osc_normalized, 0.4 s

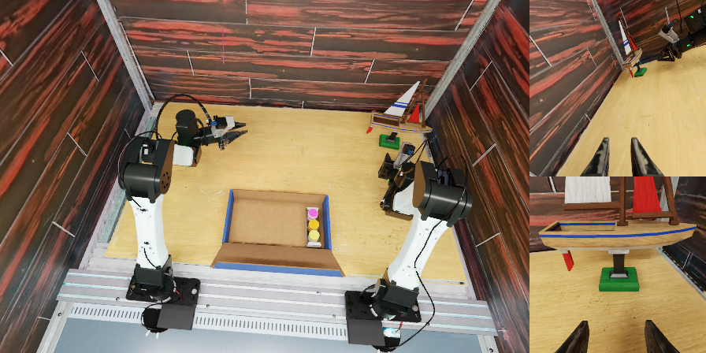R 488 -409 71, 96 -18 -20, -18 -98 -1, 49. L 486 126 179, 34 -94 -1, -85 -31 -42, 19. Camera -159 16 883, 55 3 -84, 7 -100 1

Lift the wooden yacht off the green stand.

[0.160, -0.035, -0.032, -0.013, -0.026, -0.014, -0.07, 0.001, 0.005, 0.003, -0.002, -0.005, -0.001, 0.60]
